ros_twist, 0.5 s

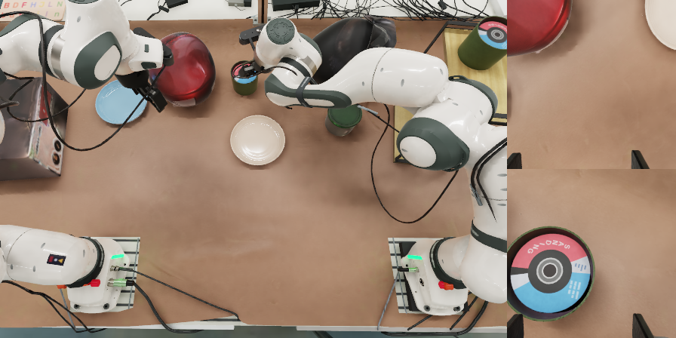R 639 18 127, 36 14 -92, 37 -93 0, 89. L 416 324 301, 0 1 -100, -64 -77 0, 88. Camera -37 23 1038, 32 1 -95, 0 -100 -2

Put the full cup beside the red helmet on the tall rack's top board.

right_twist: {linear: {x: 0.063, y: -0.002, z: -0.012}, angular: {x: -0.01, y: 0.00, z: 0.00}}
right_gripper: {position: 0.046}
left_twist: {linear: {x: 0.000, y: 0.000, z: 0.000}, angular: {x: 0.00, y: 0.00, z: 0.00}}
left_gripper: {position: 0.089}
